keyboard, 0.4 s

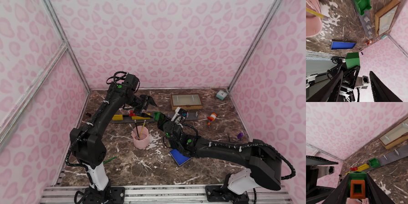R 53 657 439, -23 27 93, 71 70 -3, 38. L -7 624 453, 71 70 4, 36 -41 84, 62. Camera 883, -1 77 63, 100 1 0

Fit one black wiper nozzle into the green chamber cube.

R> a1 x14 L> a87 f44 w50 i11 e8 j14 x18
